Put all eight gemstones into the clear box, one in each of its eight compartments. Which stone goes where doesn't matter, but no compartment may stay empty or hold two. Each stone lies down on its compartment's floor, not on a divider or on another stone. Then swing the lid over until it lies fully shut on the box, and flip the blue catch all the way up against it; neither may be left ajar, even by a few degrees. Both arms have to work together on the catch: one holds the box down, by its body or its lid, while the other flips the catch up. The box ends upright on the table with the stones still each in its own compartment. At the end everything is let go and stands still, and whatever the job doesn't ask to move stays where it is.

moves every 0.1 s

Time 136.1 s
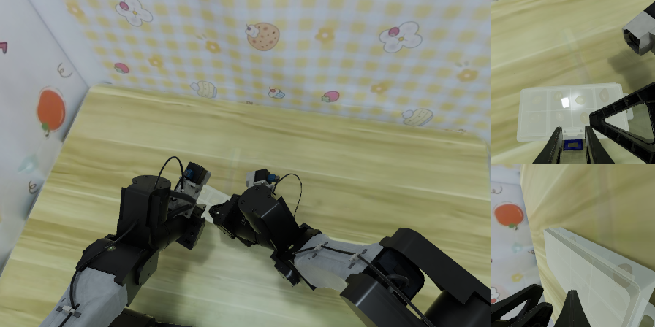C566 R473672300426552542547585476000 L468667301531577556587502450024

R504508493498499498500 L485532480488496507500
R504509493498499498500 L484532481489496508500
R504509493498499498500 L486525485492496507500
R504509493498499498500 L489515491496497505500
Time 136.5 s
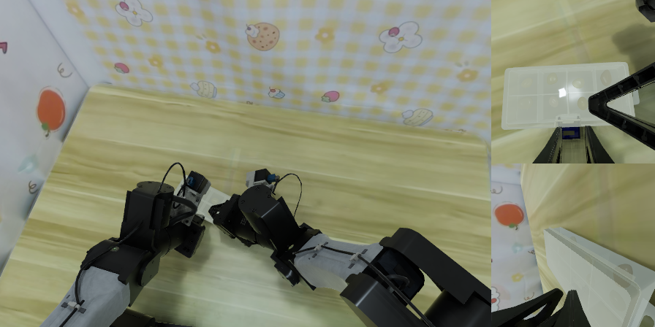C566 R473672300426552542546585476000 L466673297527582550587501451024

R504509493498499498500 L493507497498497503500
R504509493498499498500 L496504499
R504509492497499498500 L497502499
R505510492497499498500 L499502499
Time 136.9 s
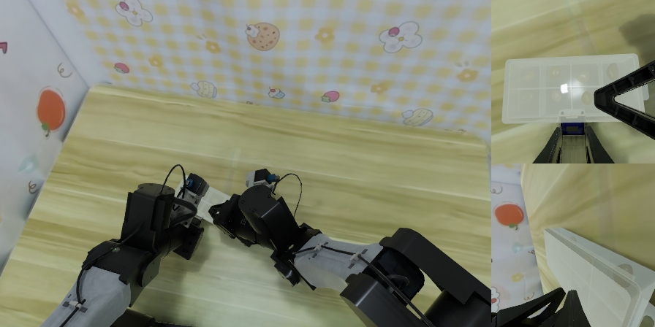C566 R473672300426552542546585476000 L465674296524584549588502452024

R504509493498499498500
R504509493498499498500
R504509493498499498500
R505509493497499498500
R505510492497499498500 L501499500500500500514
